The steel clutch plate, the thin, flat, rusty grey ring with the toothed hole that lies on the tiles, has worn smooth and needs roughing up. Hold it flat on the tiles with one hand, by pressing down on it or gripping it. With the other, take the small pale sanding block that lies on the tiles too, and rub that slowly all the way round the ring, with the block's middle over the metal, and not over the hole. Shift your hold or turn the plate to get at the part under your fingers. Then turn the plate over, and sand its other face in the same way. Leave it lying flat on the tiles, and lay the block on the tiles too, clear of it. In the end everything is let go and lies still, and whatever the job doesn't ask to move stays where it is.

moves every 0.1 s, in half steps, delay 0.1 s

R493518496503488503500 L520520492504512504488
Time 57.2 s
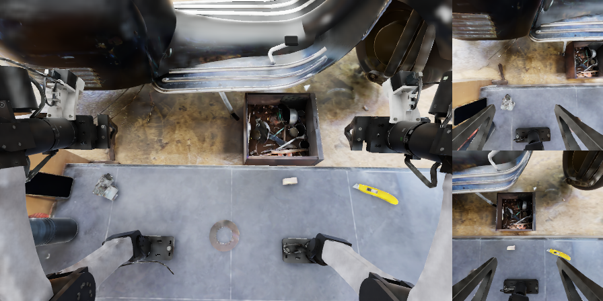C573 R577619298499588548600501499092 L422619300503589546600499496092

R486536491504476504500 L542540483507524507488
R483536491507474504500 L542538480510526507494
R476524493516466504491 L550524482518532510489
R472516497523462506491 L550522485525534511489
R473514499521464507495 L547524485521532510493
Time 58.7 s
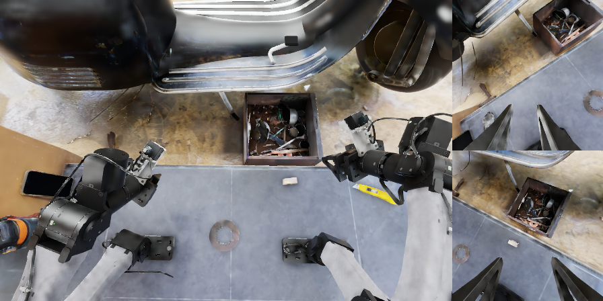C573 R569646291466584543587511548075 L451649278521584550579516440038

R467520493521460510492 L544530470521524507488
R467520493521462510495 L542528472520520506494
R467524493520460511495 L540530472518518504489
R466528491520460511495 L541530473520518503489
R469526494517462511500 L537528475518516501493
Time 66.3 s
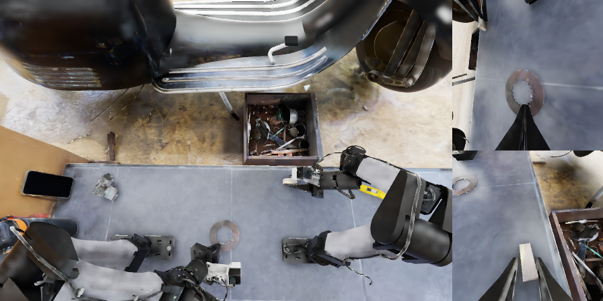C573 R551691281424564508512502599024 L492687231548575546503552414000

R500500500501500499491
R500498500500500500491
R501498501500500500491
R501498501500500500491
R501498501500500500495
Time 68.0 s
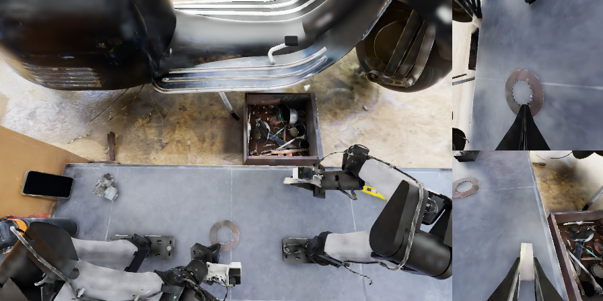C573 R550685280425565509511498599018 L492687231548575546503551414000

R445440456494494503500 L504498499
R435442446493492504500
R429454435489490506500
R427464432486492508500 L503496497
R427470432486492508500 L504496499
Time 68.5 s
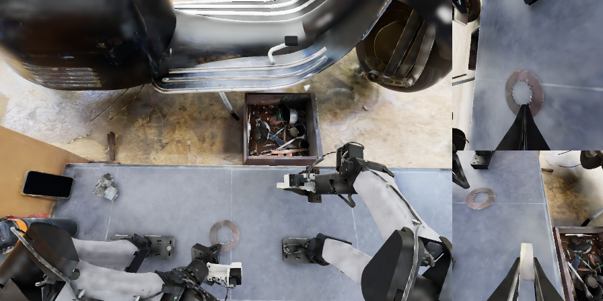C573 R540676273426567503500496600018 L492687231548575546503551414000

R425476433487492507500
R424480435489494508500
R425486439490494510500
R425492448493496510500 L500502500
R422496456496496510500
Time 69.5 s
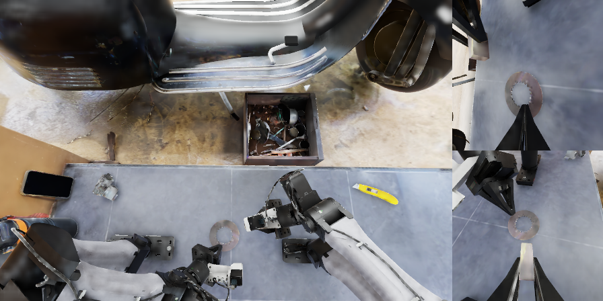C573 R515678244429567478476507597018 L493687230548575546502552414000

R452502511510508510500
R455500514511506511500
R460506508508504511500
R463504508507504510500
R467500510508504511500 L503500500
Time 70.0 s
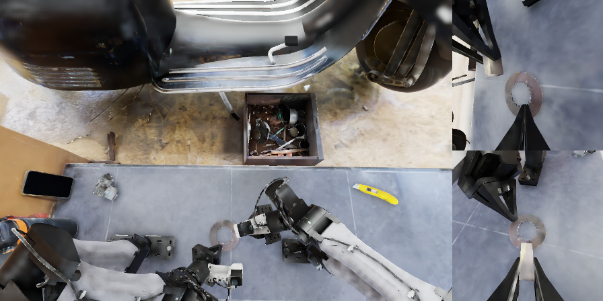C573 R510681242430568478476506597018 L493687230548575546502552414000

R467498510508504511500
R470500510508502511500
R470500507507502510500
R472500508508502511500
R473496510508502511500
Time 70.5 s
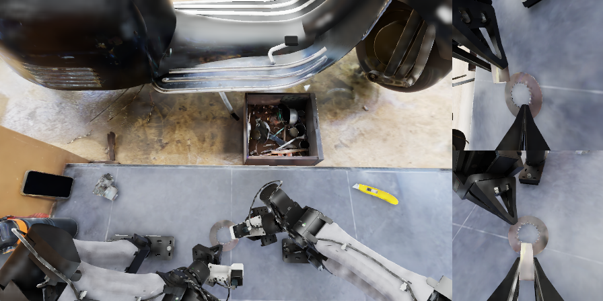C573 R507684240430568478475506597018 L493687230548575546502551414000

R477492514508502511500
R480488514508502511500
R482488513508502511500
R482488513508502511500
R482488513507502513500
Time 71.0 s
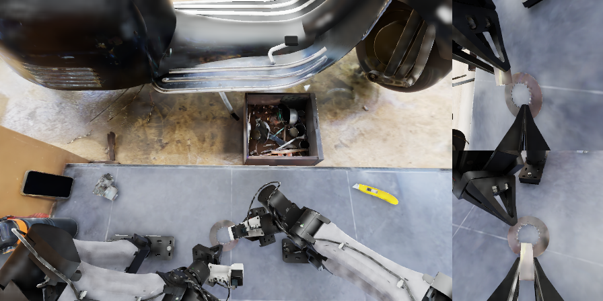C573 R506684241430568478475506597018 L493687230548575546502551414000

R483488511507502510500
R486490508506502508500
R490492507504500507500
R494494506
R497496503
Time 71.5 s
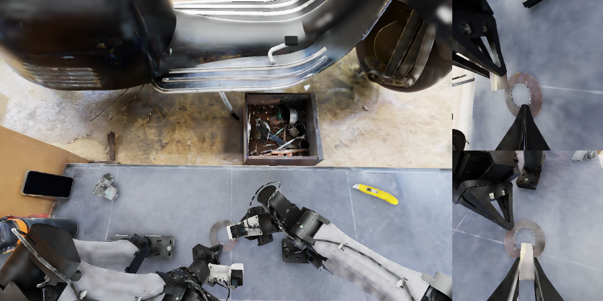C573 R504683242427566480476502597018 L493687230548575546502551414000

hold
hold
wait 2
R490498496500500500490 L508506503501500496500
R482498493 L516514504500498492500
R469498491 L514518506501498493500
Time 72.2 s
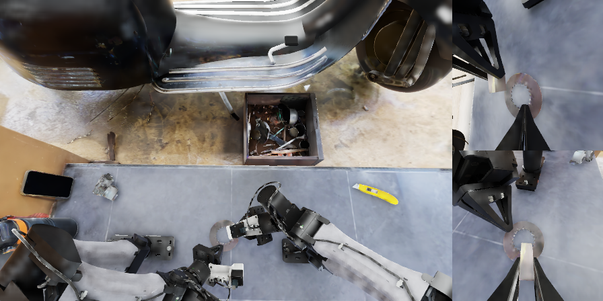C573 R503682241427565480475501597018 L494687230549574546503551414000

R463500494 L506520506
R458502500 L496518507
R453498504504506499490 L490520510
R446494508506508500490 L483520511
R443488511507508501490 L479522510504500504500
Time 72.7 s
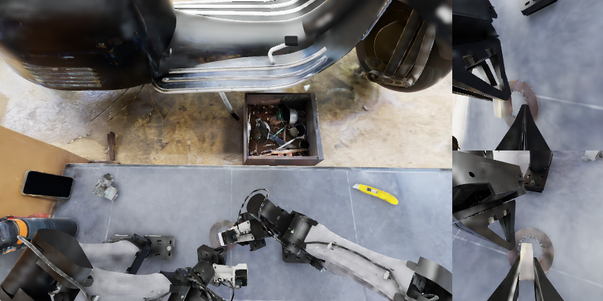C573 R498686236430568477473504596018 L497689229551573545505550413000

R439486515508508506490 L476520510504502507500
R441488514508508506490 L476520510503502508500
R443492514508508506490 L473524507503502511500
R446494514507508507490 L470526507501502513500
R452494517507508507490 L466530508501502516500
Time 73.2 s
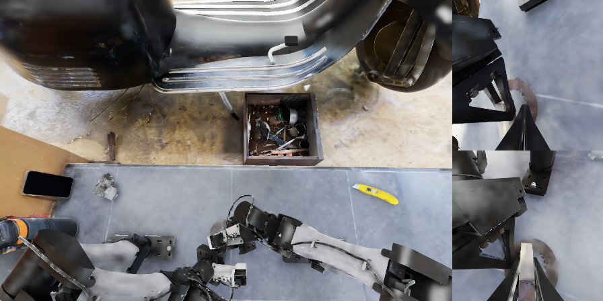C573 R491688235430569478474504596018 L496690229550574544504549413000

R458496517507506507490 L462532507500502517500
R463496517507506507490 L459534510501502518500
R466496517507504507490 L458536511503502520500
R472498514507504507490 L459530513503502517500
R477502514506504506490 L462526513504502516500
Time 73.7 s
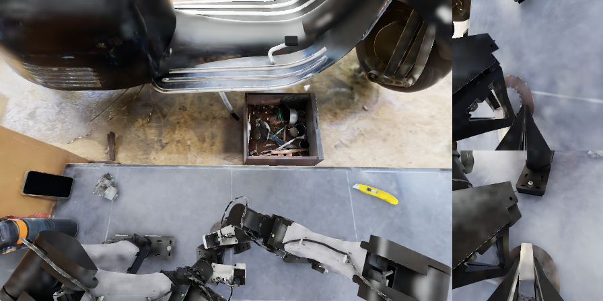C573 R489690236430568480475503597018 L495692229548576543501548412000

R482504513506502506490 L465524513504502516500
R486508511504502504490 L465524513504502516500
R493512510504504501490 L463524514504500516500
R500514508503504497490 L465524513503500514500
R506516506501504496490 L465524513503500514500
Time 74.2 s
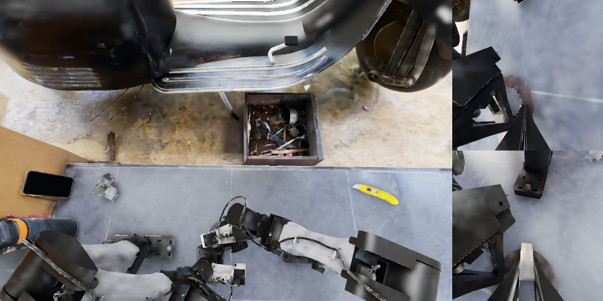C573 R487690236428567481475501597018 L495692229548576543501548412000

R506516506501504493490 L466524511504500513500
R506516506501504493490 L466524511504500513500
R506514506501504493490 L466522511503500514500
R506514506501504493490 L466524511503500514500
R506516506501504493490 L466524511503502514500
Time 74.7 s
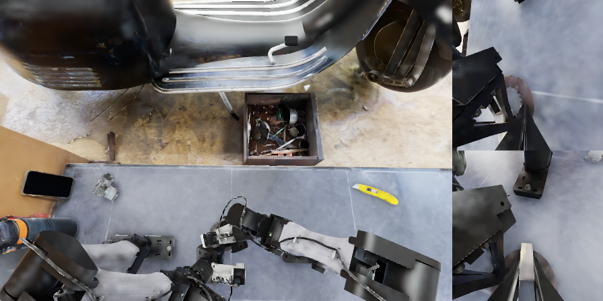C573 R487691236428567481475501597018 L495692229549576543501548412000

R506514506501504493490 L467524510503502514500
R506514506500502494490 L466524511503500514500
R507514501500502494490 L466524511503500514500
R507512501500502494490 L467522510503500514500
R510512499499502493490 L466524511503500514500
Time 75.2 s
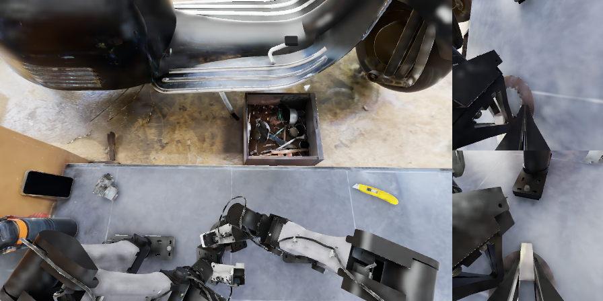C573 R486691237427566481475500597018 L495692229549576543502548412000

R510512501499502493490 L466524511503500514500
R510512501499502493490 L466524511503500514500
R508510500499502493490 L466522511503500514500
R507510499 L466524511503500514500
R508510500 L467524510503500514500
R507510501 L466524511503500514500
R507508501 L466522511503500514500
R508508500 L466524511503500514500
R508510500 L466524511504502516500
R507510499 L467524510503502514500
R507510499 L466524511503500514500
R507508499 L466522511503500514500
R507508501 L465524510503500514500
R500500500500500500490 L500500500500500500500
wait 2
L496502501
R501502501 L493506501500500506500
R503504503501500499490 L487510501499500507500
R503504503 L486512500499500507500
R506506500500500497490 L483516500499502510500
R507508499 L477520500499502513500
R507510499501500496490 L477522500497502514500
R507510499 L477520500499502513500
R508510500 L479520501499502513500
R508510500 L479520501499502513500
R508510500 L479520501499502513500
R508510500 L479520501499502513500
R508510500 L479520501499502513500
R508510500 L479520501499502513500
R508510500 L479520501499502513500
R507510501 L479520501499502513500
R508510503 L479520501499502513500
R507510501 L479520501499502513500
R508510500 L479520501499502513500
R508510500 L479520501499502513500
R508510508 L477522500499502513500
R508510514506500497490 L475524500497502514500
R508510517508500497490 L475524500497502514500
R510510524510500496490 L475524500497502514500
R511510528513500496490 L473524501497502514500
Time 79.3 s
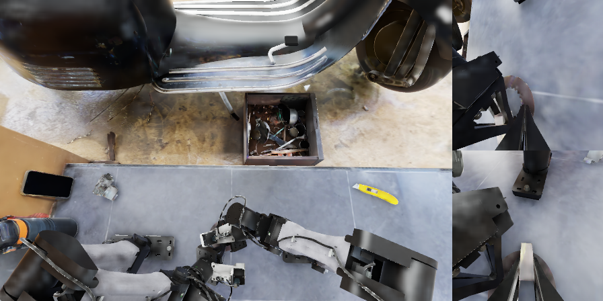C573 R486691237427566481474500597018 L495692229549576543501549413000

R516510530511502494490 L473524501497502514500
R517510525511502494490 L475524500497502514500
R518510524510502493490 L475524500497502514500
R520512523508502492490 L475524500497502514500
R521512524508502492490 L473524501497502514500
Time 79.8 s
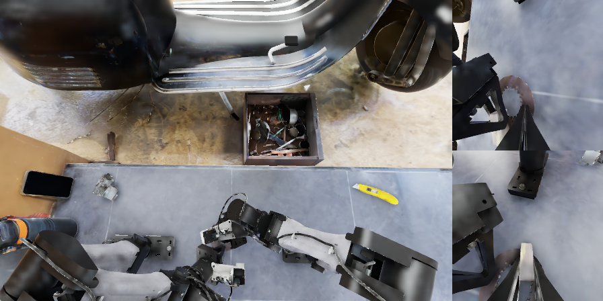C573 R486691241427567484475496597018 L495692229549576543501549413000

R523510523506502492490 L473524501497502514500
R524512521504500490490 L475524500497502514500
R527512518503500489490 L473524501497502514500
R527512516500500489490 L473524501497502514500
R528510511500500489490 L475524500497502514500
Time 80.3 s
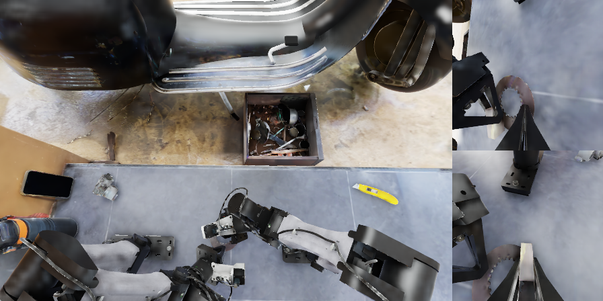C573 R488691244429568484476497597018 L495692229549576543501549413000

R530510510497500489490 L473524501497502514500
R530510507496500490490 L473524501497502514500
R531510506497500492490 L475524500497502514500
R531510503496498493490 L475524500497502514500
R533510501496498493490 L475524500497502514500
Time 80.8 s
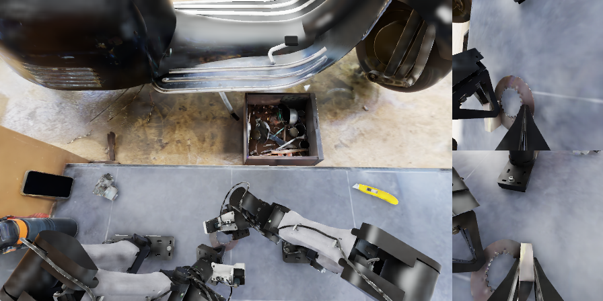C573 R490691246430569483477500597018 L495692229549576543501549413000

R534510500494498492490 L475524500497502514500
R534510497494498492490 L475524500497502514500
R534510494493498493490 L475524500497502514500
R533510493492498492490 L475524500497502514500
R534508492492498492490 L473524501497502514500
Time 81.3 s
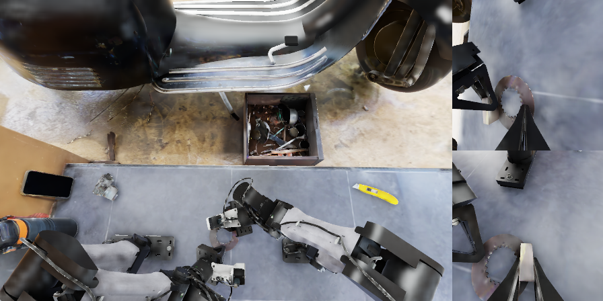C573 R492691247430569482478503597018 L495692229549576543501549413000

R534508489493496493490 L475524500497502514500
R535508487492496494490 L473524501497502514500
R535508485492496494490 L472524500497502514500
R537508483489496494490 L472524500499502516500
R537508480489496494490 L472524500499502516500
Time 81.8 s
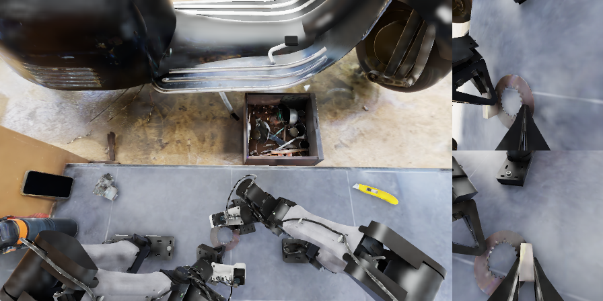C573 R495691248431569480478507597018 L495692229549576543501549413000

R537508477490496496490 L472524500499502516500
R537508475490496496490 L472524500499502516500
R535508473489496497490 L472524500499502516500
R535508470489494497490 L472524500499502516500
R534508466489494497490 L472524500499502516500
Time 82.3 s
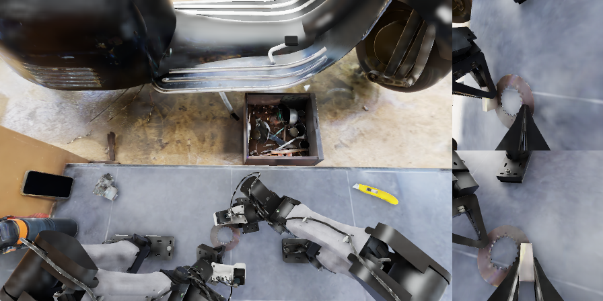C573 R497691248431569479480509597018 L495692229549576543501549413000

R534508463489494497490 L472524500499502516500
R535508462487494499490 L472524500499502516500
R535510462486494497490 L472524500499502516500
R534510460486494497490 L472524500499502516500
R533510456486494497490 L472524500499502516500
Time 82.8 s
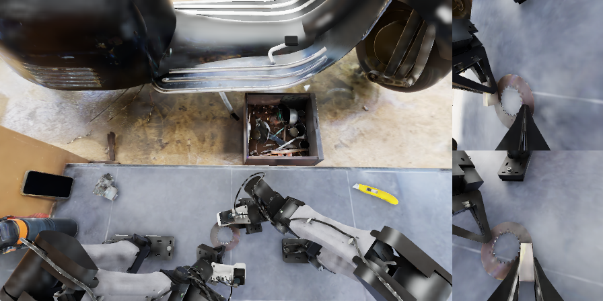C573 R499691248430569479480510598018 L495692229549576543501549413000

R534510455486494497490 L472524500499502516500
R534510452486494497490 L472524500499502516500
R533510451486494497490 L472524500499502516500
R530508451486494497490 L472524500499502516500
R528508452486494497490 L472524500499502516500
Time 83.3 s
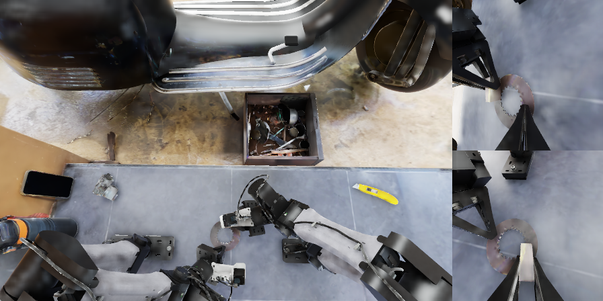C573 R502691246430568479480510598018 L495692229549576543501549413000

R527508453487494499490 L472524500499502516500
R526508452487496499490 L472524500499502516500
R523508449486496500490 L472524500499502516500
R520508449487496499490 L472524500499502516500
R520508449487494499490 L472524500499502516500
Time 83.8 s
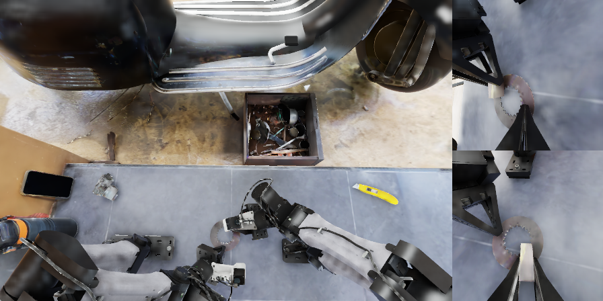C573 R503691243430568479480510598018 L495692229549576543501549413000

R518506451489494500490 L472524500499502516500
R516506453489496500490 L472524500499502516500
R516506453492496500490 L472524500499502516500
R514506455492496500490 L472524500499502516500
R511506458493496501490 L472524500499502516500
